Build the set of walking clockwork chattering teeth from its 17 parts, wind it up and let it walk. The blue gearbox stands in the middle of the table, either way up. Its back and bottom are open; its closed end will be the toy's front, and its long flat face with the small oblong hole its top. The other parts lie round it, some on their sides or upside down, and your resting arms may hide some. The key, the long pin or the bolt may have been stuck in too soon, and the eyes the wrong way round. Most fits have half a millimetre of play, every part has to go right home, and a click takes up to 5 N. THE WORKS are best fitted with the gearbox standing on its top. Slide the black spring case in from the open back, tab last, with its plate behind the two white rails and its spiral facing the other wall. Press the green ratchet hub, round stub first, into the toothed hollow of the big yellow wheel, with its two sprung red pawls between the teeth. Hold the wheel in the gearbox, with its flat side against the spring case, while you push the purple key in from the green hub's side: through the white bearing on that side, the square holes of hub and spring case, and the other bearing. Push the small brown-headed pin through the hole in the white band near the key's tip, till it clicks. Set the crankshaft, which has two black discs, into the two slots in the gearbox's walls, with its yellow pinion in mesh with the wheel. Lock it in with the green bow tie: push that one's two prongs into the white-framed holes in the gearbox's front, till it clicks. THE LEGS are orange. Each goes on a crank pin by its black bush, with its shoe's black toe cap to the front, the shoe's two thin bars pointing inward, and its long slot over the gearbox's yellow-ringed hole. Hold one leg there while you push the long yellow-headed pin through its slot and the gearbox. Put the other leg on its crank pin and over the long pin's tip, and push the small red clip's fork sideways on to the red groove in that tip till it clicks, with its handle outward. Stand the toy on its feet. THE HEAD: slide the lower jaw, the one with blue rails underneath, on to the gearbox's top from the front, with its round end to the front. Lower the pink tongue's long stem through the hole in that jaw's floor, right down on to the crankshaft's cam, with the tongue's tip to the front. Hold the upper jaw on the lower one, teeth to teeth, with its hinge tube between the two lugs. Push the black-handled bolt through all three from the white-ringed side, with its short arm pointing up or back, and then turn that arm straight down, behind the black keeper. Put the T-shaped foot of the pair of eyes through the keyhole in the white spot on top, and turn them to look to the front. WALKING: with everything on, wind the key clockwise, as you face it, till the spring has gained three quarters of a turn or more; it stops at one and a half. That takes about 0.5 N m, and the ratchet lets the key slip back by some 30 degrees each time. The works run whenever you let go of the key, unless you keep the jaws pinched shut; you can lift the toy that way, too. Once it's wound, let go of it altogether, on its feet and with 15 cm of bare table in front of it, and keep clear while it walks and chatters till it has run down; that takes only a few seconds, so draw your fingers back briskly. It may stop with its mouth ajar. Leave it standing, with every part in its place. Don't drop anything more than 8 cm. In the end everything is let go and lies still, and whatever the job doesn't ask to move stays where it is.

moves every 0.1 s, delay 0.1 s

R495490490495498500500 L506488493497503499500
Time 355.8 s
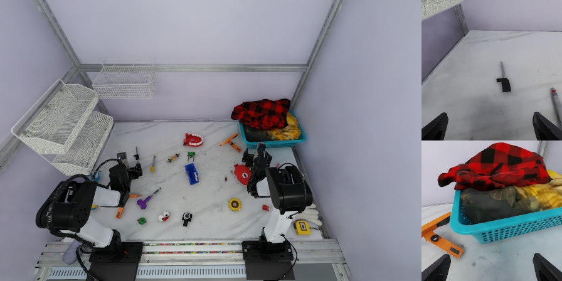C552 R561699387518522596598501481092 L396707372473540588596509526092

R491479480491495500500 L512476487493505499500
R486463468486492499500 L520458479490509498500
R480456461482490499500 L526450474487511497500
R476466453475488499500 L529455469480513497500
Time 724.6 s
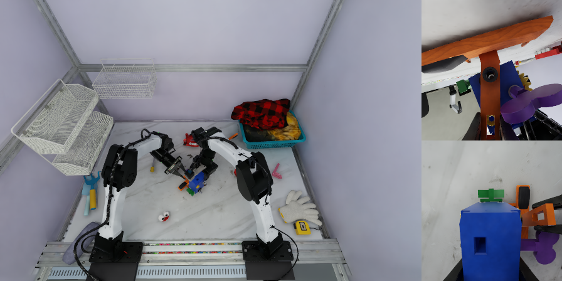C552 R489703350476594475426499568046 L473705351573547451566471570019

R498499501500500501490 L505495497500499500490
R496499503501500502490 L505494497
R497499503 L504494497
R497499503 L503494497
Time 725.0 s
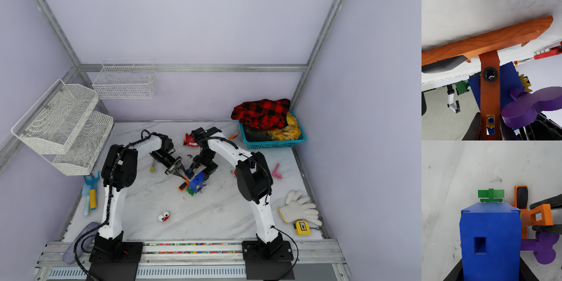C552 R489703350476594475426499568046 L474705351574546451564472571019

R497499503 L503494497
R496499502 L502494497
R496499502 L502494497
R496499502 L502495498
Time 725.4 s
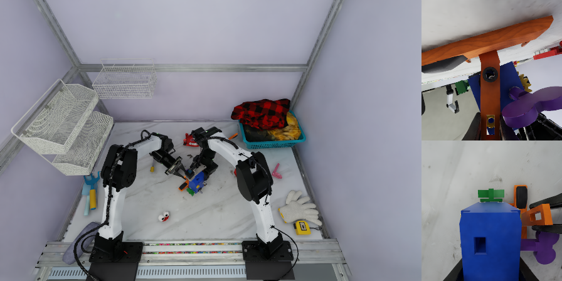C552 R489703350476594475426499568046 L474705351575546452564472572019

R497499502 L502495498
R496499502 L501495499
R496499502 L501495499
R497499503 L501497499
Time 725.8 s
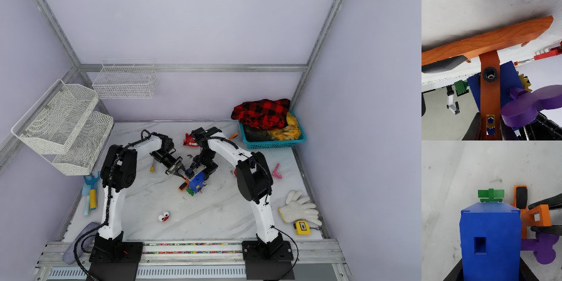C552 R489703350476594474426499568046 L474704350574548452564472571019

R498499503 L501498499
R498500503
R498499501
hold
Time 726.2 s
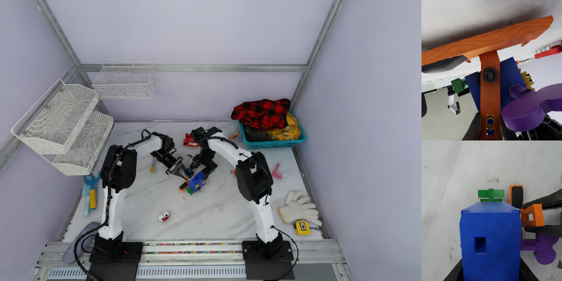C552 R488703351474594476427497568046 L475704350573548452565471570019

R501499498 L498500501
R502499499 L498500501
R502499499 L499500501
R502500498
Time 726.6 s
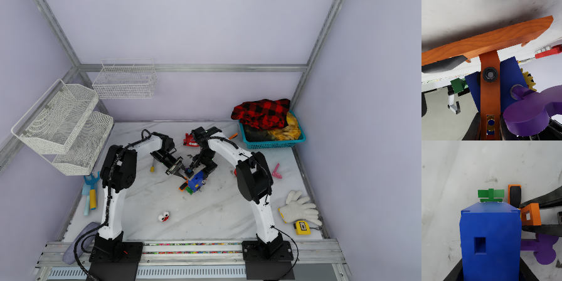C552 R488702351474594476427496568046 L475704350573548451565472570019

R502500498
R502501498
R502501498
hold
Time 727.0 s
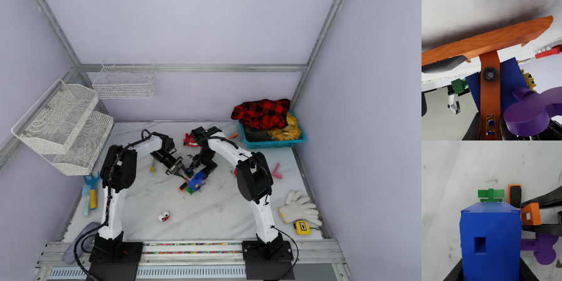C552 R488702351474594476427497568046 L475704350573548451565472571019

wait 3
L502500499
L504499497500500501490
L505499496
L506498495502500502490
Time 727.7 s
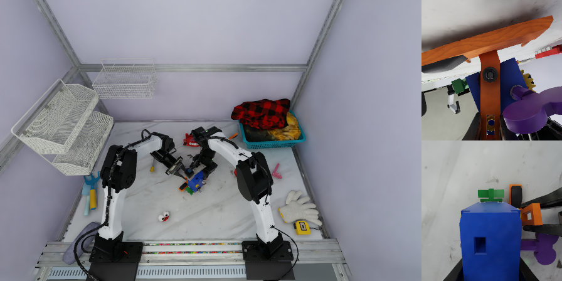C552 R488702351474594476427497568046 L475704350573548451565473571019

L505498496
L504498498
hold
hold
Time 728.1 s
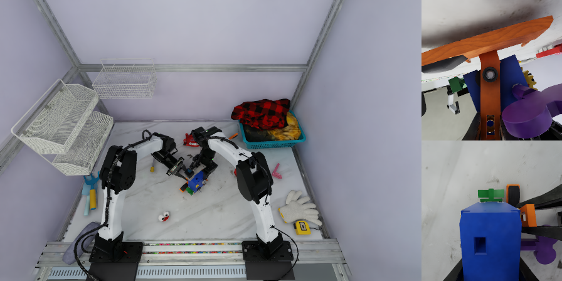C552 R489702351474593475427498568046 L476703348573548451565473571019

hold
R499500502501500500490 L501501499
R497500503502500501490 L501500499501500500490
R496499505503500502490 L501499499
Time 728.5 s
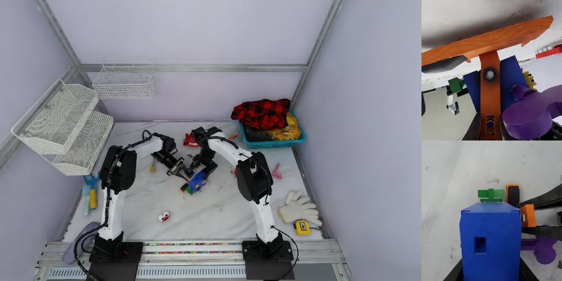C552 R489702351474593475427498568046 L476703348573548452565473571019

R495499507503500503490 L501499499500501500490
R496499506503500502490 L500500498499500500490
R496499505503500502490 L499500498
R496499505503500502490 L500500498
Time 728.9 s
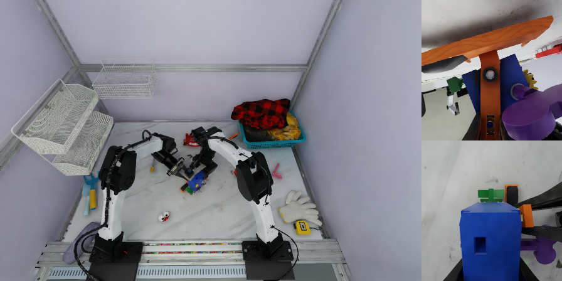C552 R488702351474593476427497568046 L476703348573549452565472571019

R496499506503500502490 L501501499500501501490
R496499505502500502490 L501500499
R496499505502500502490 L501499500499502500490
R497499505 L500499499
R497499504 L500498499498501499490
R497499503 L500500498498500499490
R497499503 L500500497498499499490
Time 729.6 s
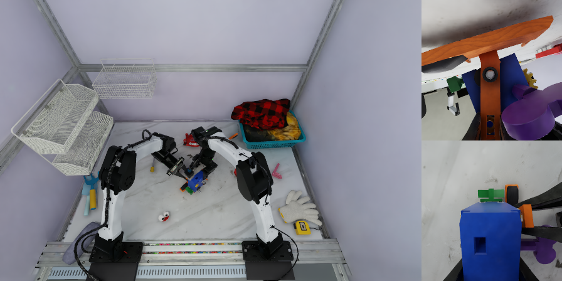C552 R488702351474594476427497568046 L476703349573549452565472570019

R497499503 L500501498499499500490
R497499503 L501501498499500501490
R497499503
R498499503 L501499498498501500490
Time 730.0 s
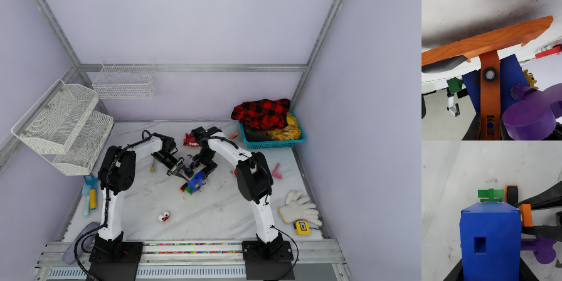C552 R488702351474594476426496568046 L476703348573549453565471570019

R498499503
R497499503
R497499502
R498499502
R498499502 L501500498
R498499502 L501501498
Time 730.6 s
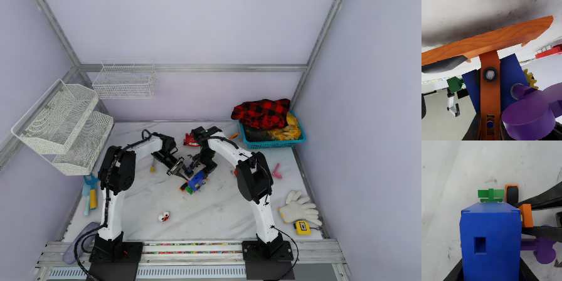C552 R488702351473593476426496568046 L476702349572550453565472570019

R499500502 L501501498
R499500502 L501502498
R499501502 L501502498
R498500502 L501502499
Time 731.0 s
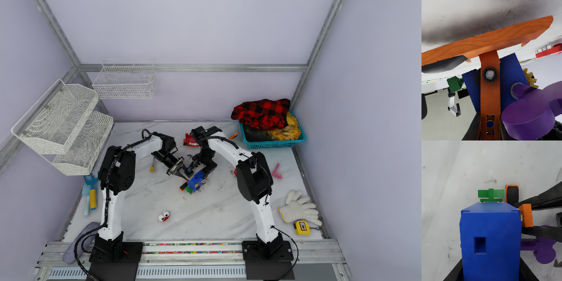C552 R488702351473593476426496568046 L476702349572550452566472570019

R499501502 L501502499
R499500502 L501502499
R499500502 L501502499
R498500502 L501501499
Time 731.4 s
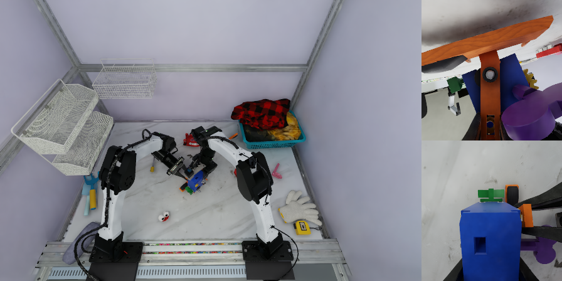C552 R488702351473593476426496568046 L476702348572549452566472570019

R498500502
R498500503
R498501503
R498500503
R500501500501500500490 L500502500
R502502498499500499490 L500502500
R504503496499500498490 L499503501501499500490
R504502497 L499502501
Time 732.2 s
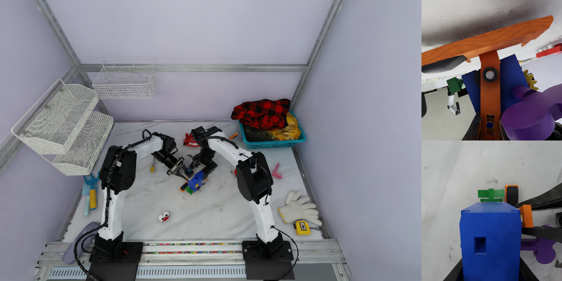C552 R488702351474593476426497568046 L476702348573549452566472570019

R504503497 L499502501
R503502497 L499502501
R503502497 L498502501
R503502497 L498502501
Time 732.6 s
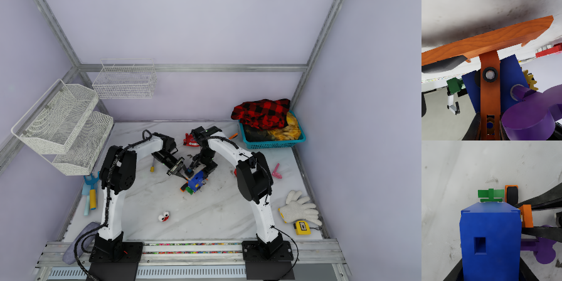C552 R488702351474594476426497568046 L476703348573548452565472570019

R503502497 L498501501
R502502497
R502502497 L499499501
R503502497 L499498501
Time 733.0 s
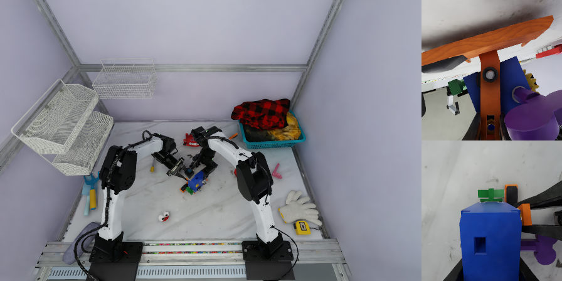C552 R488702351474594476426497568046 L476703348573548452565472571019

R503501497 L499498501
R503500497 L499498501
R502499497 L499497501
R503499497 L499497501
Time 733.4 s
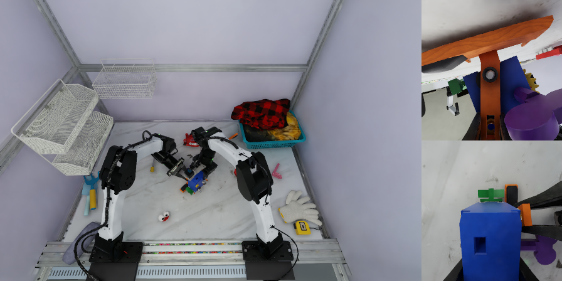C552 R488703351474594476426497567046 L476704348573549452565472571019

R503499497 L499497501
R503499497 L499497500
R502499497 L499497500
R502499497 L499497500
R503499497 L500498500
R503500497
R503500496
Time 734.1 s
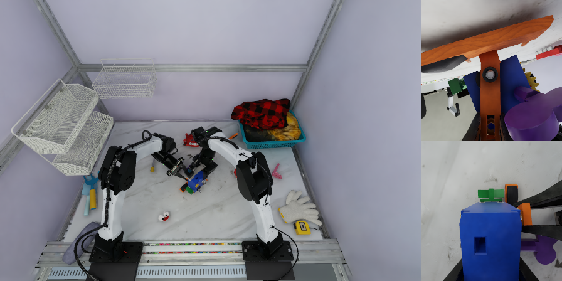C552 R488702351474594477426496567046 L476703348573549452565472570019

R503500496
R503500497
R503500497
R502501497
R502501498
R502503498 L500502500
R502506498 L500505500
R502509498 L500508501
R501511499 L500511501
R501508500 L499510502
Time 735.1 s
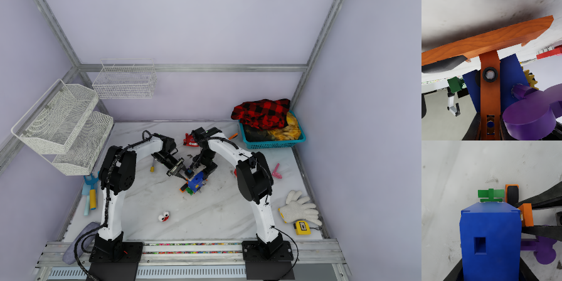C552 R488703351473593476426496568046 L476704348573549452565472570019

R501506500 L499509502
R501505500 L499508502
R501505501 L499508502
R502505501 L499507502
R502504501 L499507502
R502504500 L499507502
